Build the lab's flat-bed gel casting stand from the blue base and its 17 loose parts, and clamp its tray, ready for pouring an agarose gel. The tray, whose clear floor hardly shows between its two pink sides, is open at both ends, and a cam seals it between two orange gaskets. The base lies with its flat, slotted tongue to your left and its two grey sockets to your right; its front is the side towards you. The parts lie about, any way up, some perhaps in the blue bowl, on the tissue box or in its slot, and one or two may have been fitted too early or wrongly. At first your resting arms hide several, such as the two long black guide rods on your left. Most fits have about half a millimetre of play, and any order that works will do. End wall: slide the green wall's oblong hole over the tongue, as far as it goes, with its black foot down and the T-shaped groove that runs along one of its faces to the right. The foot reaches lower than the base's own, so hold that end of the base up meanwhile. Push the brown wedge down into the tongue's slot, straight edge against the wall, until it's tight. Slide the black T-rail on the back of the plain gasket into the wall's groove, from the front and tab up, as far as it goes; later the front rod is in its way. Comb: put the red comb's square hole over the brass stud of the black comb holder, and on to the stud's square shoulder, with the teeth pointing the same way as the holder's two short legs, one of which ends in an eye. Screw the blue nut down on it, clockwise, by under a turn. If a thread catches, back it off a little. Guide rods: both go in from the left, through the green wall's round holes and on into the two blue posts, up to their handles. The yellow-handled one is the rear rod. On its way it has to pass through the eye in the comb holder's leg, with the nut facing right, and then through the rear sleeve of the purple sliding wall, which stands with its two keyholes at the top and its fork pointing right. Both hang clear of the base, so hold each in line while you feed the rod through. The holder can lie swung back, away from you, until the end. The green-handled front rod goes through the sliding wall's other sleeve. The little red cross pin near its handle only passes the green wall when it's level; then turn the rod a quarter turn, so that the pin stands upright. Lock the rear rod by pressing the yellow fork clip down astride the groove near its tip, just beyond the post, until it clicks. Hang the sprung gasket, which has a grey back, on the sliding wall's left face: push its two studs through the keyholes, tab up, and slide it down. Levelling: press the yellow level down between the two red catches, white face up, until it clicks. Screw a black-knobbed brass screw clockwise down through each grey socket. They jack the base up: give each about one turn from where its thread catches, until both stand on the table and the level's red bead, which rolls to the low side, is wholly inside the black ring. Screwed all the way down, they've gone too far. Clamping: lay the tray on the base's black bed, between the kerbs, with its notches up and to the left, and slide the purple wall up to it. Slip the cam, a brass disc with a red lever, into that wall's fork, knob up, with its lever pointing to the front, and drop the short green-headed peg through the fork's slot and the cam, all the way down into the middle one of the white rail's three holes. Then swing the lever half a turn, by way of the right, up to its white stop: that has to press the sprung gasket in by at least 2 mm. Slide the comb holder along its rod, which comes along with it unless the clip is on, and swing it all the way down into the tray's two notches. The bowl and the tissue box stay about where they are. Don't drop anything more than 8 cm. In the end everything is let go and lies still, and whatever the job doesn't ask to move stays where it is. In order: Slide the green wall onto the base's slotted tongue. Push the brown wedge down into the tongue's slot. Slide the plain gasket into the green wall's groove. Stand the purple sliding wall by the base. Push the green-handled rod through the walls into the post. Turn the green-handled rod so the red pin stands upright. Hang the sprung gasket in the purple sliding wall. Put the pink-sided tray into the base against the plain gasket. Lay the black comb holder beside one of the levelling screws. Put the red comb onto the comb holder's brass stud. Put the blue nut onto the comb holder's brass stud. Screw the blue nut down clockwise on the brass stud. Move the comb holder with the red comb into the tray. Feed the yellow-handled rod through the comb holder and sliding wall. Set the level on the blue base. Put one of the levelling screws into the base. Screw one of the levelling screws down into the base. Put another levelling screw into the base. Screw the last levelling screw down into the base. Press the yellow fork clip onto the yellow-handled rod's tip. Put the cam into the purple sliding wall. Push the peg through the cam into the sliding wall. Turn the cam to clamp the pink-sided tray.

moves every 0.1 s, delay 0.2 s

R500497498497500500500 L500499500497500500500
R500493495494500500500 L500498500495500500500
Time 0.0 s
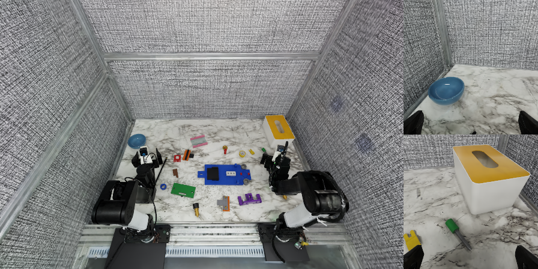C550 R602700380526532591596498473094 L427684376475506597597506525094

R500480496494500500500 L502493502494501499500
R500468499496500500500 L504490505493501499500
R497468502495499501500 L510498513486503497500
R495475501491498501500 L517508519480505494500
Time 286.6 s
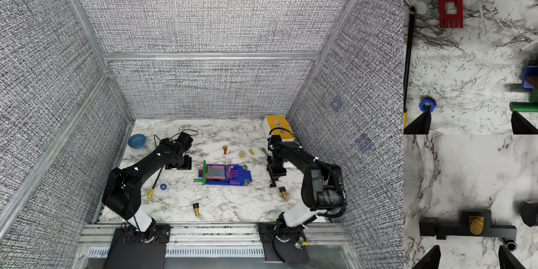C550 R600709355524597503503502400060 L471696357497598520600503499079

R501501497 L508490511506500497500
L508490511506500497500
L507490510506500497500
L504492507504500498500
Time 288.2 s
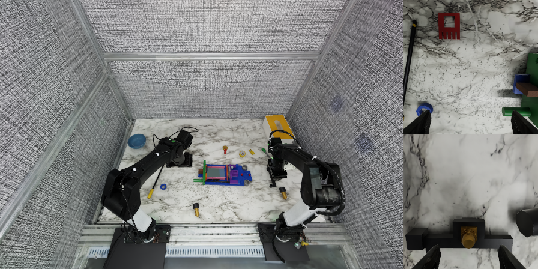C550 R602715354526597500502499400060 L472693360500597525600500500079

R503511505501499499500
R502506505
R502504504
R502503504
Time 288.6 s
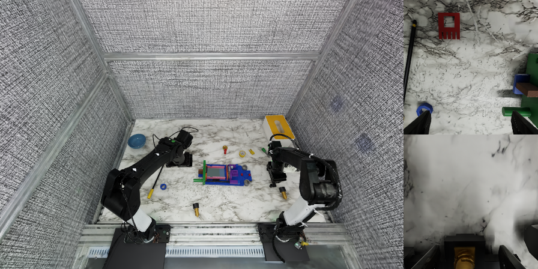C550 R604719353526597500502499400060 L472693360500597525600500501080

R501503503
R501503503
R501503503
R501502502
R501501501
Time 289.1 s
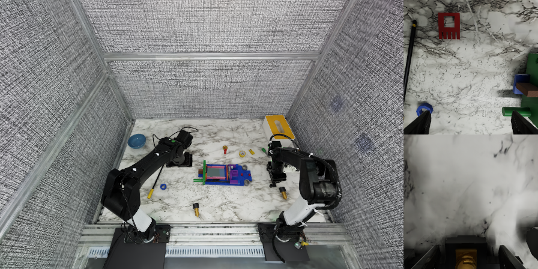C550 R604720354526597500502499400060 L472693360500597525600500501080

hold
hold
hold
hold
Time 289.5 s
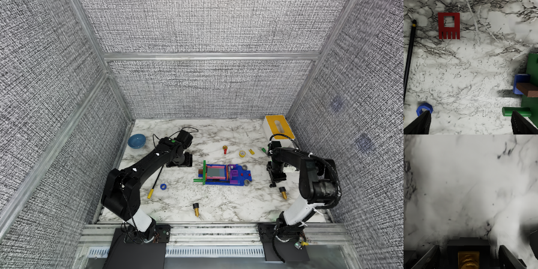C550 R604720354527596500502500400060 L472693360500597525600500501080

hold
R500500500500500500473
R500500500500500500473
R500500500500500500486
R500500500500500500494
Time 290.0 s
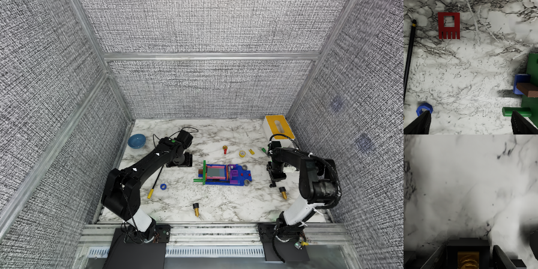C550 R604720354527596500503500400040 L472693360500597525600500501080

R500500500500500500494
R500500500500500500494
R500487496498500500504 L490493499499494500500
R500475491496500500500 L480486499498489501500
R500463492496499500500 L462482501499477500500
R500454497498498500500 L447479504501468500500
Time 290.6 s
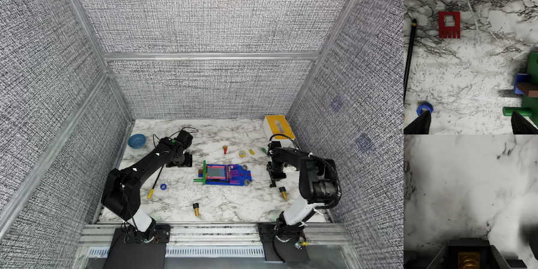C550 R604720353526596498503497400040 L471693359499597524600501503080

R496449506498492501500 L434481500501460500500
R491449509496486501500 L429479496502457500500
R471452513493475501500 L437476493503461501500
R452455514491466501500 L446475490503466501500
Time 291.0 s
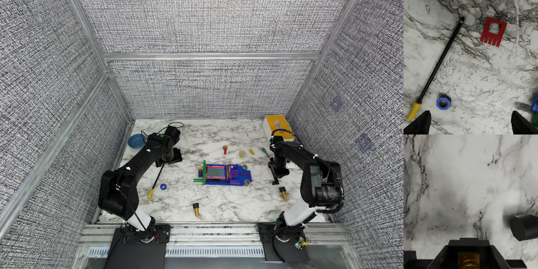C550 R604707355526596498507496400040 L452689361490598520592502539080

R433465512490459501500 L467475494504479500500
R428475508489457501500 L482476497505488500500
R427483501489457501500 L493481499504495500500
R426486499490458501500 L497486499503497500500
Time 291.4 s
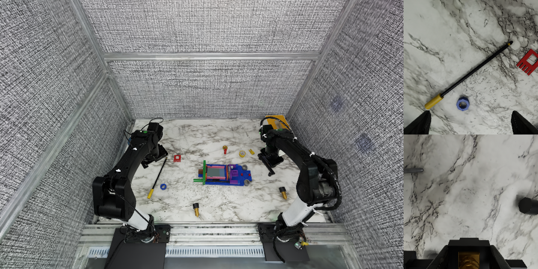C550 R585695363526596503545491411040 L438684360484597518578502562080

R424489495491458501500 L497489498503498500500
R422491492492458502500 L497491498503498500500
R422494486492459502500 L497491499503498500500
R422495483493460503500 L497491499503498500500
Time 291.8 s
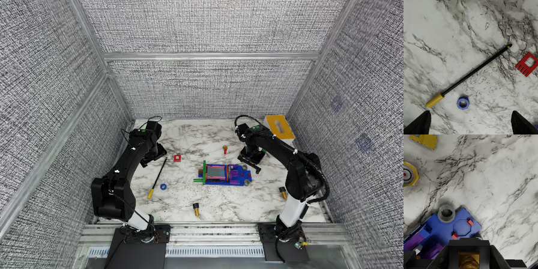C550 R561693363525596507579483442040 L438683361484597518578501563080

R423497478493461503500 L498492499503498500500
R424499475494461503500 L499493500
R428500472494463503500 L499496500
R432501470495465504500
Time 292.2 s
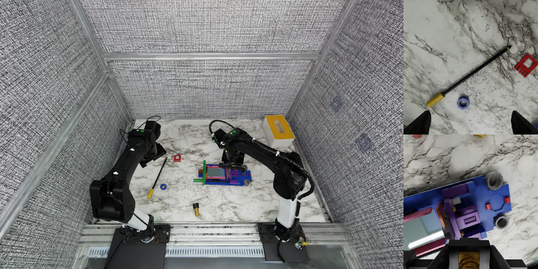C550 R536694358521597512596482481040 L438681360484597520577500564080

R431503466495464505500
R427505462495462505500
R421507459496460507500
R419509458497460509500
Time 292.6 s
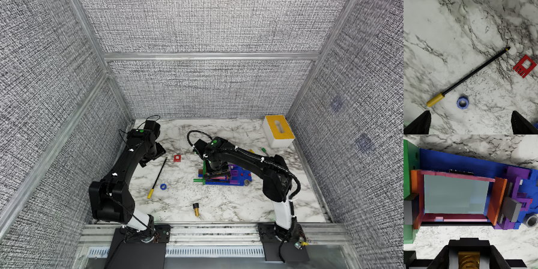C550 R516696348516598514596482519040 L437681360484597520577500564080

R419511457498461511500
R417511458499462514500
R414514465501465518500
R411517470502467521500
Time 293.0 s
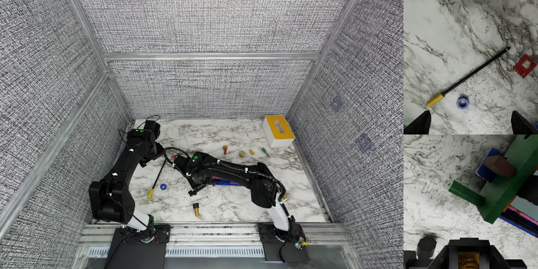C550 R493702334505599516581487557040 L437681360484597520577500564080

R425523490503478522500
R438527507503487522500
R466524509501495514500
R488522505498499507500
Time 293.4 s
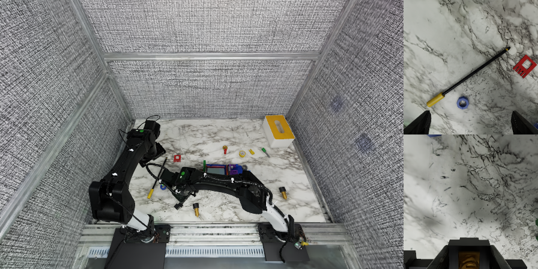C550 R474712328487598518565495576040 L437681360484597520577500564080

R494511501498500504500
R493503499498500504500
R488497499498500506500
R488496498498500506500
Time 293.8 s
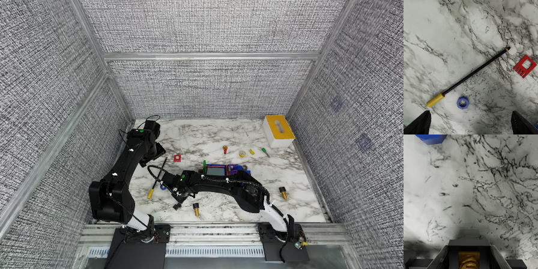C550 R474718330486597518565495576040 L437681360484597520577500564080

R489496498498499505500
R490497498498500505500
R491497498498500504500
R493497499499500503500
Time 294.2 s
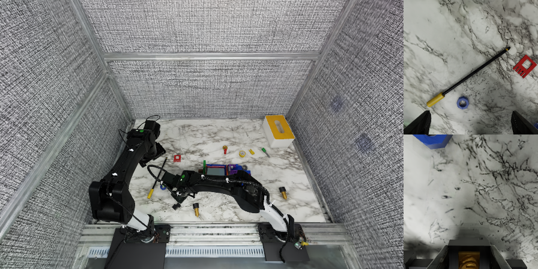C550 R472718330484597518564497576040 L437681360484597520577500564080

R495497499
R496497500
R497497500
R498498501
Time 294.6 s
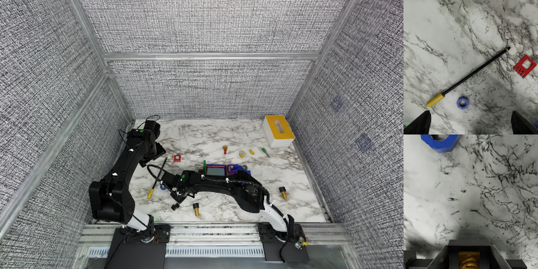C550 R471718329482597516564499577040 L437681360484597520577500564080

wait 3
R498504501500500501500
R496509501
R498511501
R501513500
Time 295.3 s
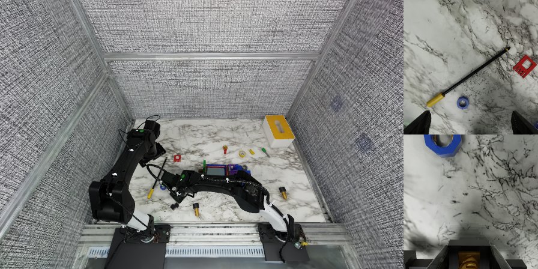C550 R470718330480597517564500577040 L437681360484597520577500564080

R502508499
R504507499
R505506498500500498514 L507498506497507500500
R505506498500499498514 L513495512494514499500
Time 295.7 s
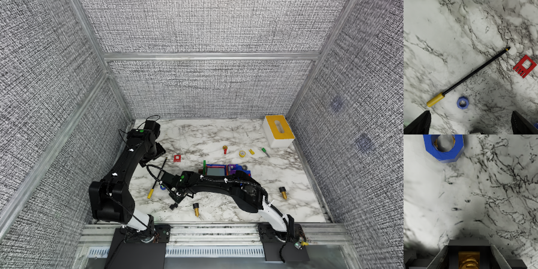C550 R469719330479596517564500577040 L437681360484597520577500564080

R512495495499500496510 L524503529491523498500
R517484491499500495500 L534516540488531496500
R526467495499502495500 L544536545486537495500
R531449503499505496500 L549547547486540494500
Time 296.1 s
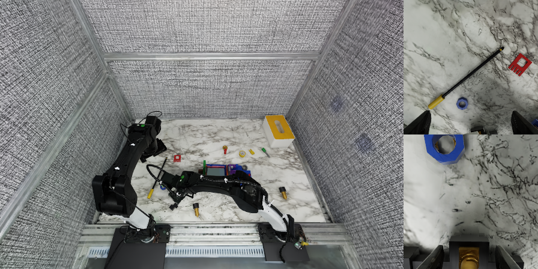C550 R470719330480597517564500577053 L441680368486597518585503552080

R544437520500510498500 L549555542488538493482
R554433536501516500500 L548557540491536492482
R566443549501520501500 L540554530493529493490
R575457550501522500500 L535549524495523493500
